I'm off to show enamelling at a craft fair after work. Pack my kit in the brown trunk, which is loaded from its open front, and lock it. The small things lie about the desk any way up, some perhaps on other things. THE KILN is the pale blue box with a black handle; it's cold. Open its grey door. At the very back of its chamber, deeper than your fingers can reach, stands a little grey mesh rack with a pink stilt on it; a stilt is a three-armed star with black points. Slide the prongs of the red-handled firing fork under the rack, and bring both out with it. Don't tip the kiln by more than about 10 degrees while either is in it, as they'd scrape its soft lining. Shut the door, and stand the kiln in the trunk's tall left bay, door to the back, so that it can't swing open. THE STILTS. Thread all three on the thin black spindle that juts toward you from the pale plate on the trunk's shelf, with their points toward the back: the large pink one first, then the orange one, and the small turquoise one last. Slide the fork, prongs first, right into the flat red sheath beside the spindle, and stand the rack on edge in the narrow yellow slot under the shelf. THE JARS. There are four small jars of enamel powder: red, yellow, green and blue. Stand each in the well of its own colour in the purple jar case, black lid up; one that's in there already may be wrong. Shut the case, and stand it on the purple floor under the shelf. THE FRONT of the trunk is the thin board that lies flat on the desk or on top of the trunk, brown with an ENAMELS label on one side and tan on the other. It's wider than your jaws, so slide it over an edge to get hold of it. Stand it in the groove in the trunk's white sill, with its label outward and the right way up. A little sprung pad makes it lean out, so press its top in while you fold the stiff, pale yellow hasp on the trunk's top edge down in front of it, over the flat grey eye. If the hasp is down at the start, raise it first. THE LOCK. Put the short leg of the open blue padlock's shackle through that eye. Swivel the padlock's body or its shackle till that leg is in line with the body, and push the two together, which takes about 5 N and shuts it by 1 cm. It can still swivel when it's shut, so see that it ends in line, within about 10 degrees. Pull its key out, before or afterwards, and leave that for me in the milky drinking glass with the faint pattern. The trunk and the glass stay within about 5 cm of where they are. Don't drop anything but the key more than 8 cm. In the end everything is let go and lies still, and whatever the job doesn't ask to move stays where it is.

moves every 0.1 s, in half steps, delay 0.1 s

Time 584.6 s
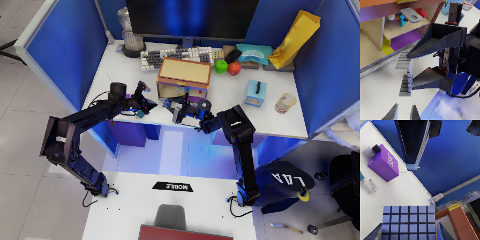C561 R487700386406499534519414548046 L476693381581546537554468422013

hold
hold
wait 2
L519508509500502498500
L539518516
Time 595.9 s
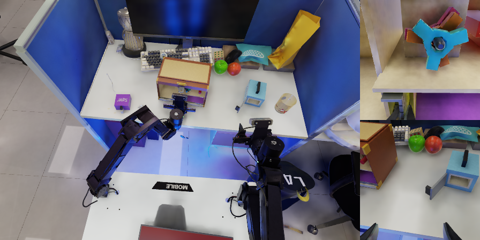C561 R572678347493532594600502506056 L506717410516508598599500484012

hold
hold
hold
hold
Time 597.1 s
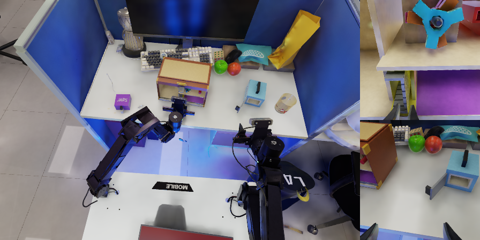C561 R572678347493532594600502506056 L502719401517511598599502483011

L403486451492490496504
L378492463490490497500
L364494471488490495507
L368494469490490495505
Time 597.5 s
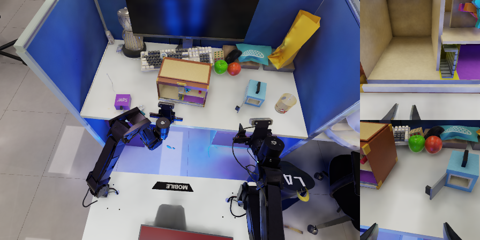C561 R572678347493532594600502506056 L481719394510518598599502489016

L374494467490492497506
L372496467490494497500
L370498469490494497507
L372498467490494497505
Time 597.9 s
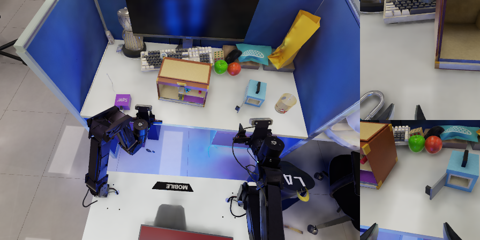C561 R572678347493532594600502506056 L455719387505526596600500495023

L374498467488494499507
L374500467488494499505
L402506471488496501500
L433508478486498501500
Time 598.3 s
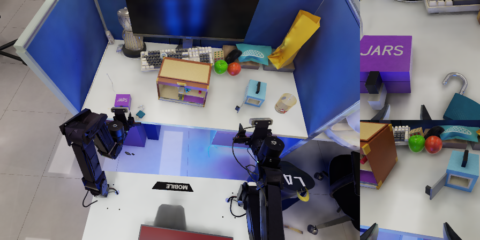C561 R572678347493532594600502506056 L430718381499533594600498502030

L471506488490500501500
L492508492494502500500
L502508494
L500504496
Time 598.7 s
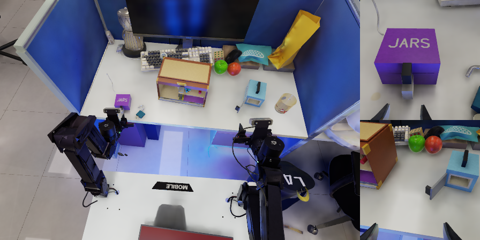C561 R572678347493532594600502506056 L427718380500536593600498501030

L500504498
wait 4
L501508520
L500516538
L501518548
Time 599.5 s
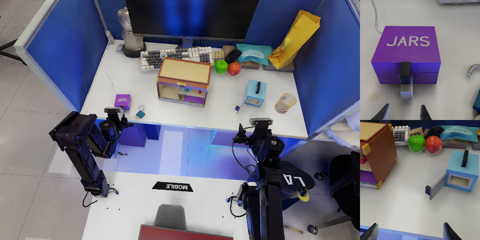C561 R572678347493532594600502506056 L427721383500537593600498501030

L501516546
L500506532
L501500516
L500500506
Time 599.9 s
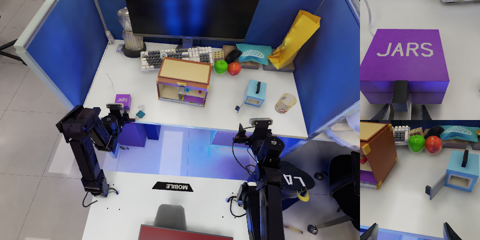C561 R572678347493532594600502506056 L427723389500537593600498501030

L500498504
L500496504502500500490
L500496504502500500490
L500496502502500500494
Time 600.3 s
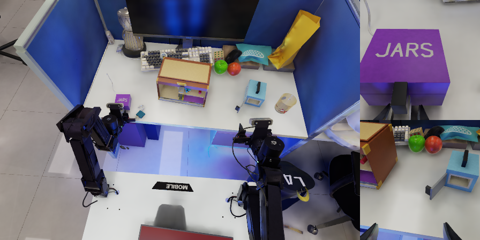C561 R572678347493532594600502506056 L427723390500537593600498501021

hold
hold
hold
L500500500500500502486
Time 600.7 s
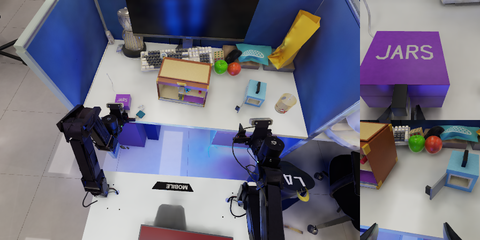C561 R572678347493532594600502506056 L427723390500537593600498501020

L500500500500500500486
L500500500500498500494
L500500500500498500495
L498500500500500500495
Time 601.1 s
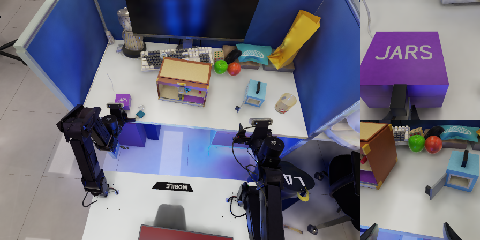C561 R572678347493532594600502506056 L427723390500537593600499501012

hold
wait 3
L500480500
L500458500
L552448493502504500490
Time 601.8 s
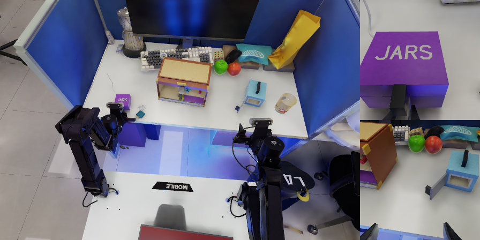C561 R572678347493532594600502506056 L427720389500538593600499501012

L601450484504506500490
L639468478504510498490
L639478478504504498490
L637484478504502498490
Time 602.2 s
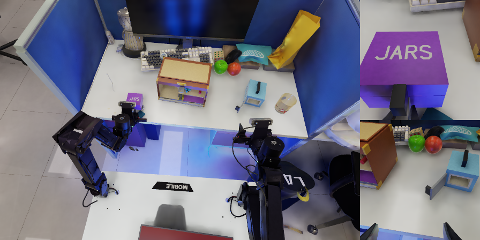C561 R572678347493532594600502506056 L451715385506537593600500493012

L639490476504502496490
L637494476504500496490
L637496476504500496490
L637498476504500498490
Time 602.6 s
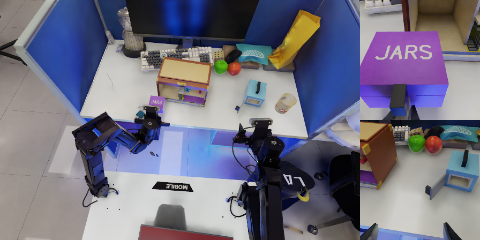C561 R572678347493532594600502506056 L480714380511536593599500488012

L637500476504500498490
L635506475504502498490
L635510475504502498490
L602514488502500498490
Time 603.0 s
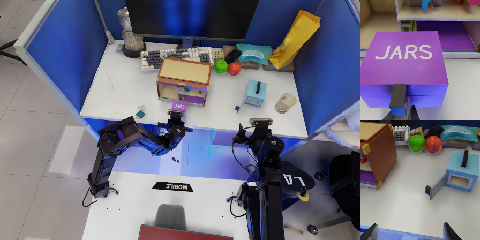C561 R572678347493532594600502506056 L508717375516534593599499483012

L568514500502500500490
L527504519
L509494526504496498490
L504486528504496498490
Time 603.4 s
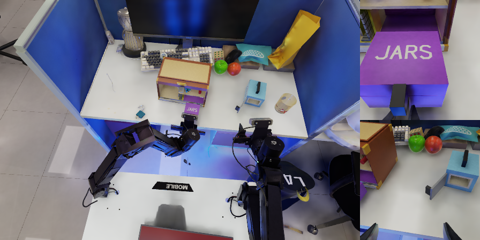C561 R572678347493532594600502506056 L517721376517535592598500482012

L504486530
L507486522
L507488516
L504490508
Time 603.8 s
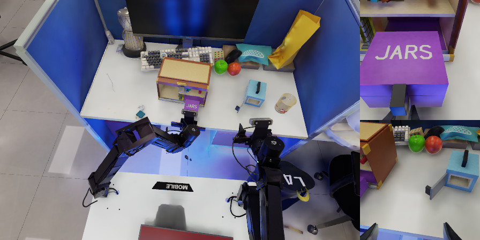C561 R572678347493532594600502506056 L517720380516534593599499483012

L504490506
L504488504
L504490504
L504490504
L504488504
L502490502
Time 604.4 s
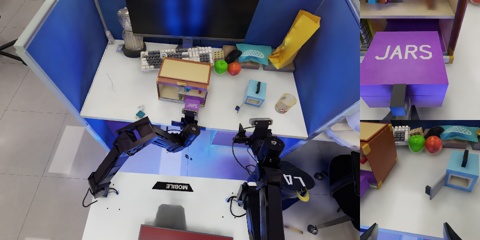C561 R572678347493532594600502506056 L518720381516534593599499483012

L500494500
L500494500
L500494500
L500496500
L500496500
L500496500
hold
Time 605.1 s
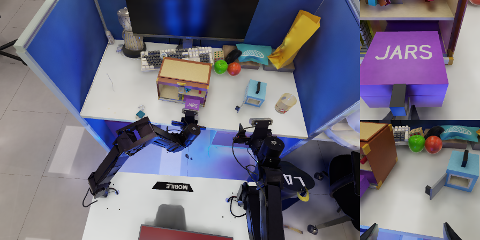C561 R572678347493532594600502506056 L518720381516534593599499483012

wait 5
L500500502
L500502504502500502490
hold
L500504502
L500508504
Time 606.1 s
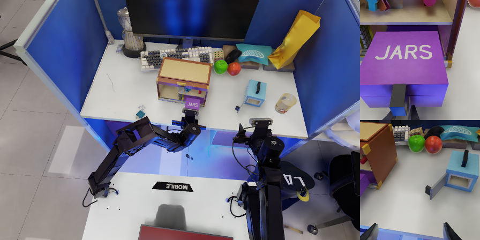C561 R572678347493532594600502506056 L518719381516532593599500483012

L501508510
L501510514
L501512516
L501514512
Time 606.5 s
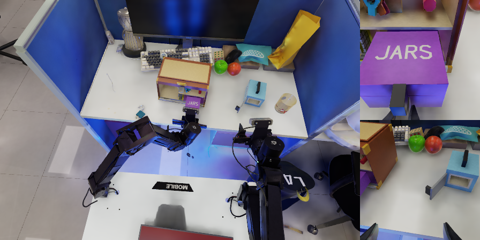C561 R572678347493532594600502506056 L518718384515531594599499484012

L503514510
L505514512
L503514512
L500500500500500500490
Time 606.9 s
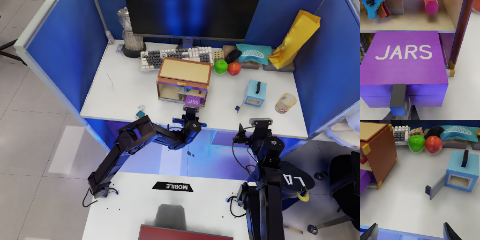C561 R572678347493532594600502506056 L519718385514531594599500485012

hold
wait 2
L498504494
L497504484
L495506474498502500490
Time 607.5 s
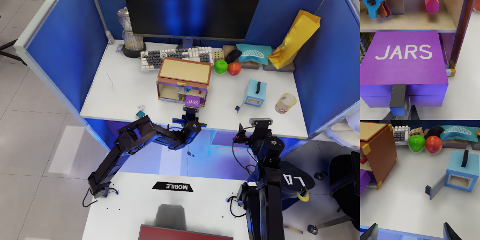C561 R572678347493532594600502506056 L518719383515532594599500484012

L496504470
L497504474
L497504482498500500490
L497504486
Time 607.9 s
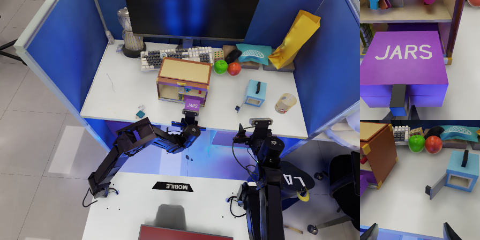C561 R572678347493532594600502506056 L518719379516532593599500483012

L498504498
L498508506
L499508512
L500508508
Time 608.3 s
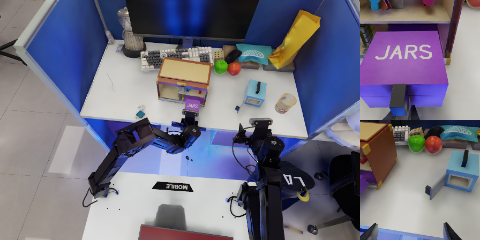C561 R572678347493532594600502506056 L518718380516532594599499484012

L500514506
L502516506
L502516504
L502514500
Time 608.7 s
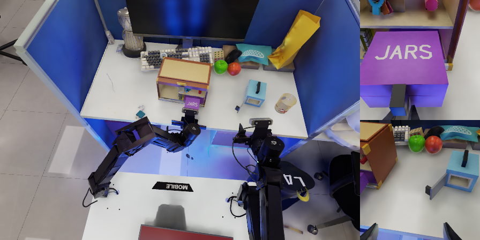C561 R572678347493532594600502506056 L518718382515532594599499484012

L502514498
L502514498
L502514498
L502514498
L500510498
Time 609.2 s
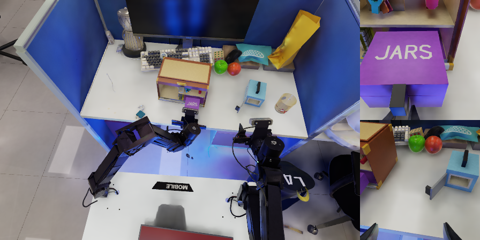C561 R572678347493532594600502506056 L518719382515532593599500484012

L500506498
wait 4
L502502500
L502504502500502500490
hold
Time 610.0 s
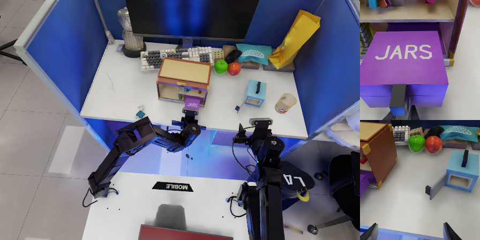C561 R572678347493532594600502506056 L518720381516533593599501483012

hold
L500498508
L501500512
L503500514
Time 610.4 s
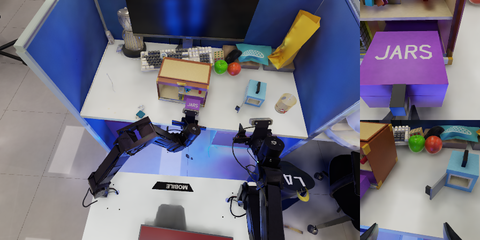C561 R572678347493532594600502506056 L518720382516533593598501483012

L503498516
L503498514
L503498514
L503498516
